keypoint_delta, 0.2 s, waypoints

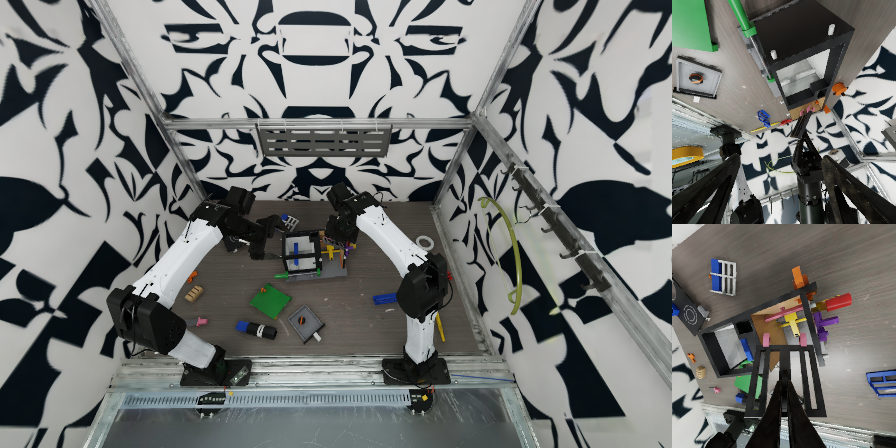R 8 681 495, -24 94 26, 94 29 -18, 6. L -158 634 437, 63 76 17, 14 -33 93, 89. Camera 891, 1 77 63, 100 -1 0

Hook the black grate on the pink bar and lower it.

R497510509504502498493499501 L500500500501498504499501496
